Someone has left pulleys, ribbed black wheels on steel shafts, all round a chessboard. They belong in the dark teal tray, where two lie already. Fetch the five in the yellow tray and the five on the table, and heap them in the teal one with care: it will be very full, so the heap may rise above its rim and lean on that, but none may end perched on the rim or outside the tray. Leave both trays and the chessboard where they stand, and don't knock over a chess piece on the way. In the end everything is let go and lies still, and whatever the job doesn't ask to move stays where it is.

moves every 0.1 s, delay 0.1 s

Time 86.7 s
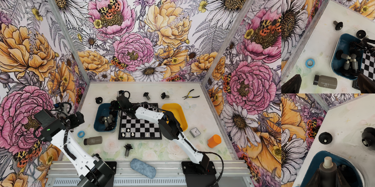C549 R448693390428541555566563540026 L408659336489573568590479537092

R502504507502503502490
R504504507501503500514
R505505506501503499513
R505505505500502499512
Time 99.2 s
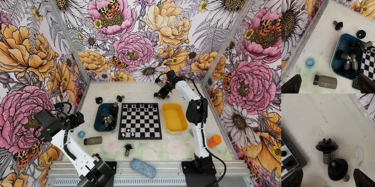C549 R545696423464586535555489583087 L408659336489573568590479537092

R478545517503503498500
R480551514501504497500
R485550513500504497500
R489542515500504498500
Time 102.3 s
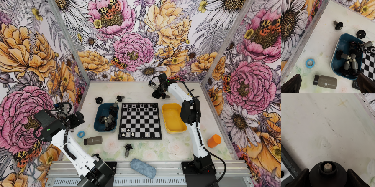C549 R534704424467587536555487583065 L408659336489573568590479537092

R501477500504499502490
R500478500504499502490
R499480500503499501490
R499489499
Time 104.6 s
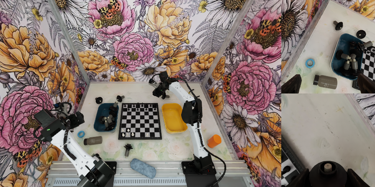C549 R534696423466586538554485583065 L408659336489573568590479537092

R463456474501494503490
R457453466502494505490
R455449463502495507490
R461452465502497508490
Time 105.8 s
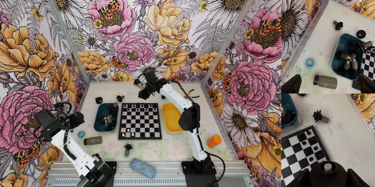C549 R502677401450579534542488590065 L408659336489573568590479537092

R469473482505499512490
R467474480504499512490
R476475487504500511490
R472475484504499511490
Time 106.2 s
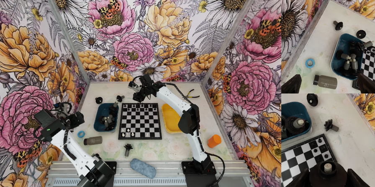C549 R492675394443576532539490592065 L408659336489573568590479537092

R469477482504499512490
R464477478504498513490
R473476484504499512490
R471476483504499513490
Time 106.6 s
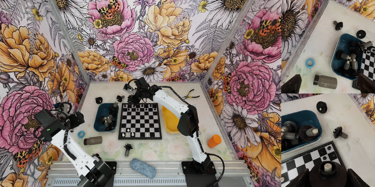C549 R481676386437572529535493593065 L408659336489573568590479537092

R470477483504499513490
R465478481503498514490
R474477488503499513490
R470481484503499513490
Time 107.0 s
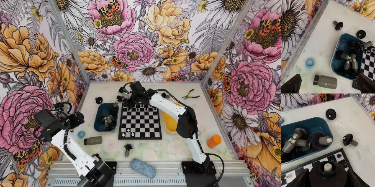C549 R472675379431567527532495594065 L408659336489573568590479537092

R469488483502499512490
R464491480501498513490
R472489487502499511490
R470496487501498510490
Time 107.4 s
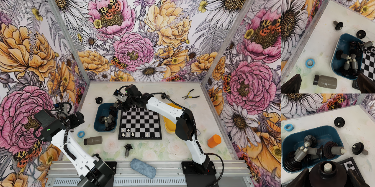C549 R464674373426562525530497595065 L408659336489573568590479537092

R469507487501498509490
R464516484500497508490
R473516491499499506490
R474521489499498505490
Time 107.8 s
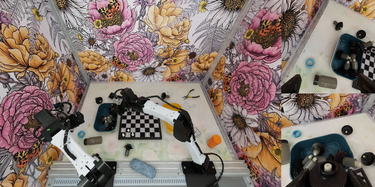C549 R455676368421558522526498597065 L408659336489573568590479537092

R475521491500499505490
R474520491501499506490
R478519494501499505490
R483520496501500504490
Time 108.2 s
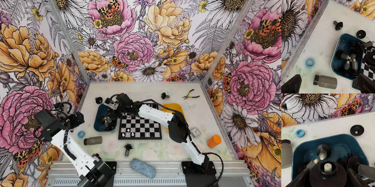C549 R448684362420557518521500598065 L408659336489573568590479537092

R488518499501501504490
R491515502501501504490
R493513503501502504490
R493512502501501504490
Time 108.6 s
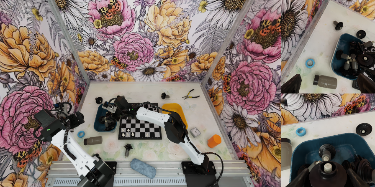C549 R446688361419557517520500598065 L408659336489573568590479537092

R494509502501501504490
R495508504501502504490
R497508505500502503490
R498509507500503503490
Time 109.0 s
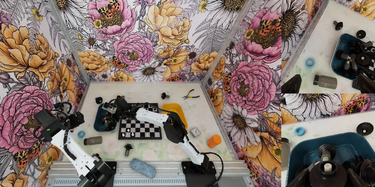C549 R445691361419556517520499598065 L408659336489573568590479537092

R499510508500503503490
R499508506500503503490
R498507505500502503490
R498505504500502503490
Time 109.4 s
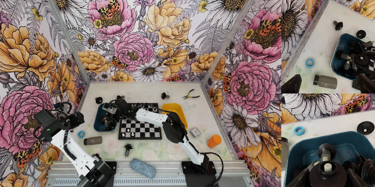C549 R445692362419556517520499598065 L408659336489573568590479537092

R498503504501502503490
R498504504500502502490
R498504504500502502490
R498503504
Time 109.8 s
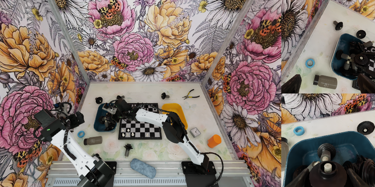C549 R445693362419555517521500598065 L408659336489573568590479537092

R499502503
R500501503501501501514
R500500502501501501512
R501500502501501500510
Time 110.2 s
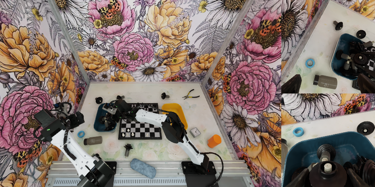C549 R444693362417553518521500598071 L408659336489573568590479537092

R503503501
R504505499499500497500
R504506499498500497500
R503506498498500497500
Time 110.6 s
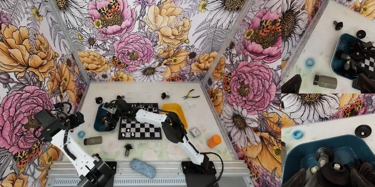C549 R444692363417552520522499598076 L408659336489573568590479537092

R503506498498500497500
R503505498498500497500
R503505498
R502504498
R500502497
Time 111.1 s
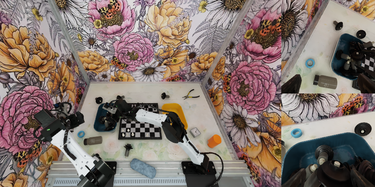C549 R445693363418554520523499597076 L408659336489573568590479537092

R499500497
R498498498
R499498499
R499498499
R499498498
R499498499
R499498499
R499498499
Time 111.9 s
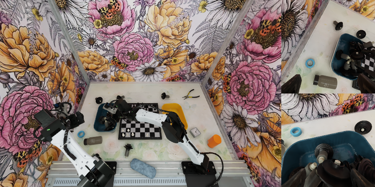C549 R445693363418554520523499597076 L408659336489573568590479537092

R499498499
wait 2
R508492502500501501500
R518486504
R533476505501503500500
R546466506501505500500
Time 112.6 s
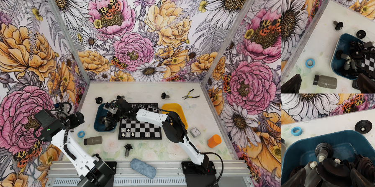C549 R449694363419556518523501597076 L408659336489573568590479537092

R549461511504506499500
R546457516508506500500
R544462518510506499500
R546476520511506494506
